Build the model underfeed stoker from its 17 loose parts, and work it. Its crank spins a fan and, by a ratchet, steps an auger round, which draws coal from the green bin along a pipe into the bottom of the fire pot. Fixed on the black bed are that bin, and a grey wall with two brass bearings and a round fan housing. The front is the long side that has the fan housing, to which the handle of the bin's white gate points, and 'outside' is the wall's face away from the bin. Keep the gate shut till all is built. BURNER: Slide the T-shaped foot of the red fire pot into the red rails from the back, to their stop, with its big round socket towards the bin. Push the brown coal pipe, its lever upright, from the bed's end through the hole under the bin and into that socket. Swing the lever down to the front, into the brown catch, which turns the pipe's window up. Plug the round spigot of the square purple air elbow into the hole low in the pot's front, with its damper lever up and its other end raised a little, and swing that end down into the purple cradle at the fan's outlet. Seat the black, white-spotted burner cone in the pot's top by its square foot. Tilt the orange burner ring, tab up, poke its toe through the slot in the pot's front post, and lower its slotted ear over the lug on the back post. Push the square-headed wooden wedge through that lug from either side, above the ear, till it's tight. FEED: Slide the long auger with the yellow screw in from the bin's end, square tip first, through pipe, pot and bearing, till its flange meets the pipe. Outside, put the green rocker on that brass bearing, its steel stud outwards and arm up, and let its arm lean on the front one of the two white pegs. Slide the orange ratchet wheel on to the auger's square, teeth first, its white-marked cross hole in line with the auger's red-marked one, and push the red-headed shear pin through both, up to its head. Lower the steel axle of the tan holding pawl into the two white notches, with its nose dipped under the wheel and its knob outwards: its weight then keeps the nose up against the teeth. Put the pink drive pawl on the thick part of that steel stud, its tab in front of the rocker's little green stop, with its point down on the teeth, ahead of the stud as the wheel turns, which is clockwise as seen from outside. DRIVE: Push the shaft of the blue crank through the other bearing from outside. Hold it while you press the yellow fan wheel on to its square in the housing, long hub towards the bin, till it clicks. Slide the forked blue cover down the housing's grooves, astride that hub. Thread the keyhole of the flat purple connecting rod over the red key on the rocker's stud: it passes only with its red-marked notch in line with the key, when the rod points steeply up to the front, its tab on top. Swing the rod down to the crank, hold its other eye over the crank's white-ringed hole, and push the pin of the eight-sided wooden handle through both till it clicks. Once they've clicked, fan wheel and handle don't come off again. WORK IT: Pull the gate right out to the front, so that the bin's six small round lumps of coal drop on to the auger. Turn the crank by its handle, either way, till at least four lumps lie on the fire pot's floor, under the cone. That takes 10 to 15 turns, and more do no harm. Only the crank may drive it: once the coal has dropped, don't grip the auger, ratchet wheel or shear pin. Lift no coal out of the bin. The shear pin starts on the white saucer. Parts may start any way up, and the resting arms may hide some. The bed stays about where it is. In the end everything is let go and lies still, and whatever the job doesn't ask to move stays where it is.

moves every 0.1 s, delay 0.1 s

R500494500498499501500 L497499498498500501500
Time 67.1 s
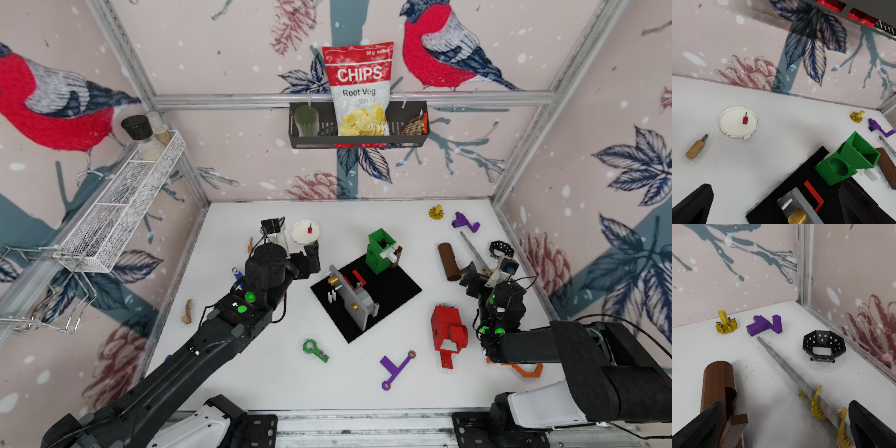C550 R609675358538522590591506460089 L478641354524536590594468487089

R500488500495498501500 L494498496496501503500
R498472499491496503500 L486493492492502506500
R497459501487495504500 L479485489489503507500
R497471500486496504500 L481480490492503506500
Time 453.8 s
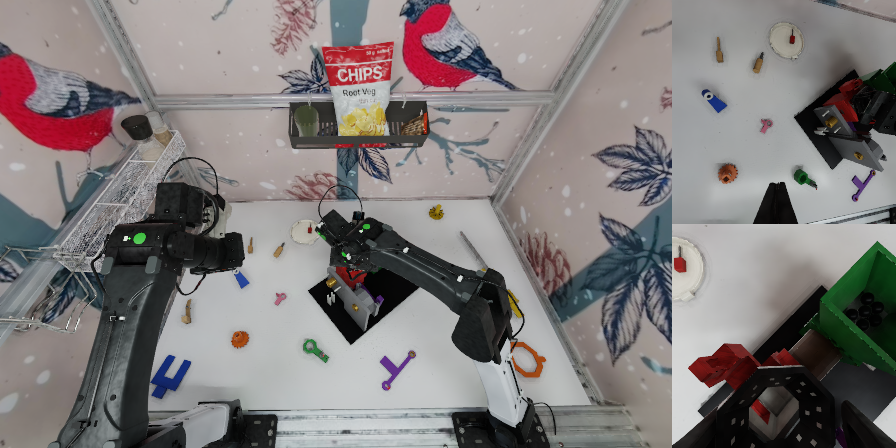C550 R513668363511587548599496485079 L449628336523584549596474500000

R500501500
hold
hold
hold
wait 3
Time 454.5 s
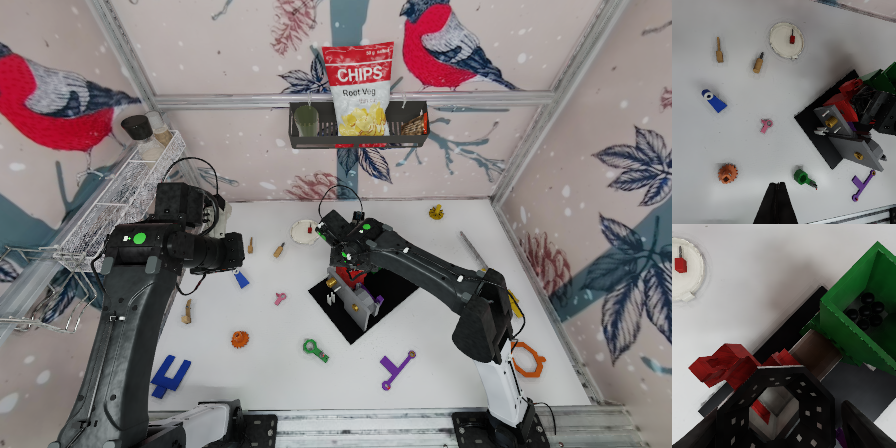C550 R513668363511587548599496485079 L449628336523584549596474500000

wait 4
R502499498
R504498498
R504498498
R503498498
R502499499
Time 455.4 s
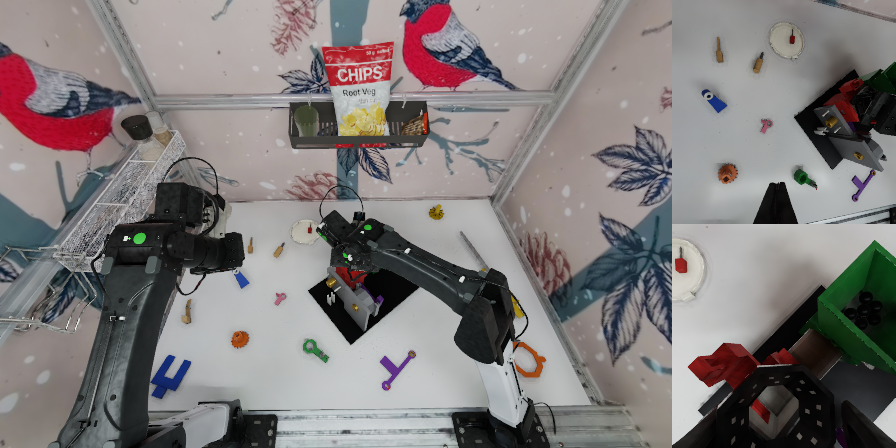C550 R513667362510587549599497485079 L449628336523584549596474500000

R502500499
R502500499
R502500499
R502500499
hold
R502500499
R502500499
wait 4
R501501500
R501503500
R500504500499500499500
R500505500
R500504501
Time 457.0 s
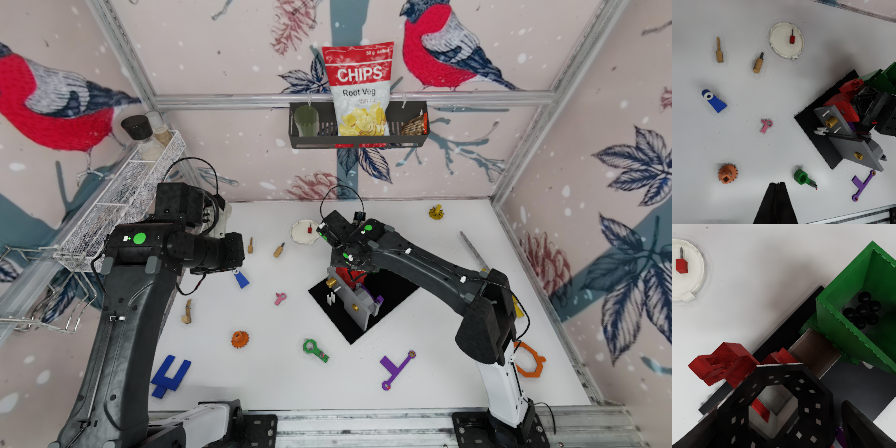C550 R513667362510587549599497485079 L449628336523584549596474500000

R500504501
R500504501
R500504501
R500504501
R500504501
R500504501
R500504500
R500504500
R500504501
R500504501
R500504501
R500504501
R500504501
R500504500
R500502500
R500500500500500500500
R500500500500500500506
R499500501500500500506
R497500502500500500508
R495500502501500501504
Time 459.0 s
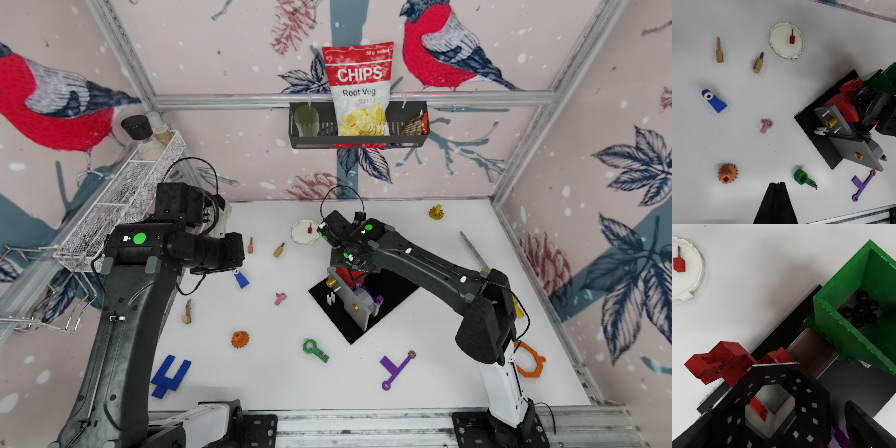C550 R514667362511587548599496484085 L449628336523584549596474500000

R494500503
R493502504
R493502504
R493502503
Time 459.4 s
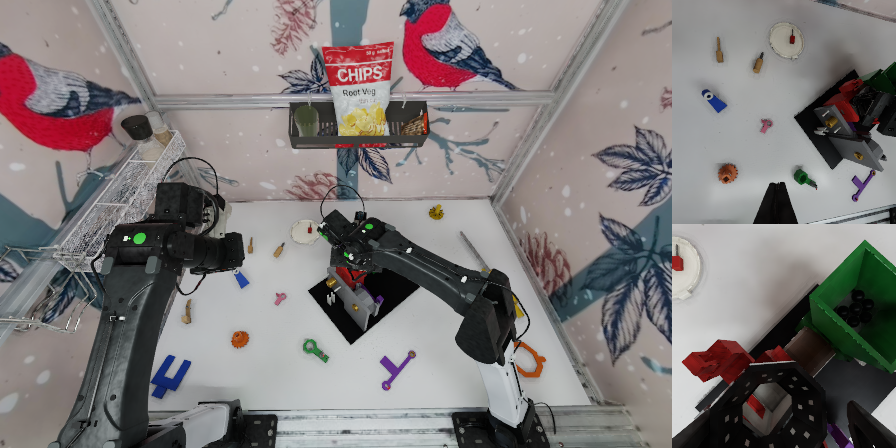C550 R514667362511587548599496485087 L449628336523584549596474500000

R493502504
R492503504
R493503504
R493503504
R492503504
R492503504
R492503504
R492503504
R492503504
R493503503
